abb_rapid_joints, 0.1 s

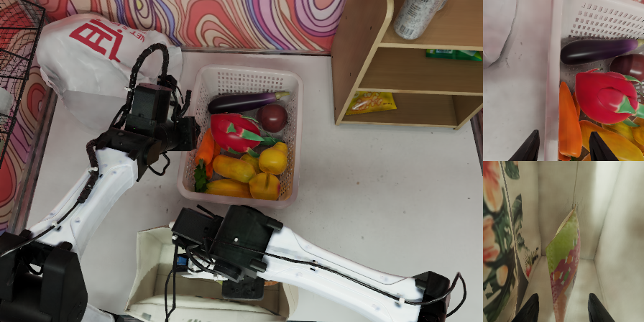R joints 70 115 114 -93 -3 -21, 118 35 177, -8 -4 -100, 100 -2 -8, 41. L joints -15 97 71 -26 7 -16, 426 174 141, 55 -27 -79, -8 -96 27, 44. Camera 32 44 905, 39 1 -92, 4 -100 1
T_ROB_R: MoveAbsJ [69.6,114.9,113.7,-93.1,-3.2,-20.6], vmax, fine, tool0;
T_ROB_R: g_MoveTo 40.8;
T_ROB_L: MoveAbsJ [-14.6,96.7,70.7,-26.5,7.4,-16.3], vmax, fine, tool0;
T_ROB_L: g_MoveTo 43.8;

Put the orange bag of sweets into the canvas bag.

T_ROB_R: MoveAbsJ [69.1,115.1,108.8,-88.5,-4.3,-21.7], vmax, fine, tool0;
T_ROB_R: g_MoveTo 40.0;
T_ROB_L: g_MoveTo 45.1;
